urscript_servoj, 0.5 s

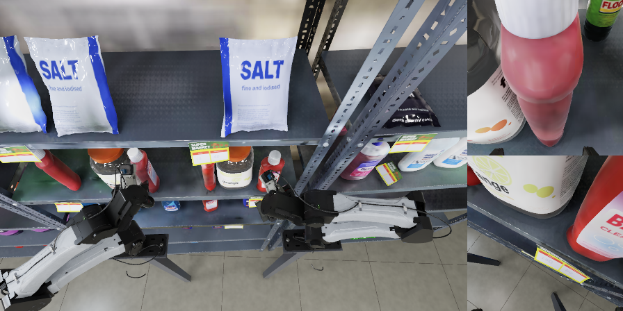R joints 81 44 37 -56 31 44, 113 -147 517, 57 31 -77, 48 -87 1, 84. L joints -53 17 31 -62 -43 -35, 166 282 545, 84 2 -54, 1 -100 -3, 52. Camera -189 -9 1302, 52 -3 -86, -4 -100 2
servoj([1.4131, 0.7684, 0.6457, -0.9798, 0.5378, 0.7745]) # right
rq_move(24) # right
servoj([-0.9214, 0.2918, 0.5327, -1.0762, -0.7558, -0.6116]) # left
rq_move(111) # left

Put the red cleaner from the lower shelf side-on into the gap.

servoj([1.6004, 1.4966, 0.6480, -0.4223, 0.7838, 1.0504]) # right
rq_move(25) # right
servoj([-0.9386, 0.3037, 0.5509, -1.0869, -0.8028, -0.6585]) # left
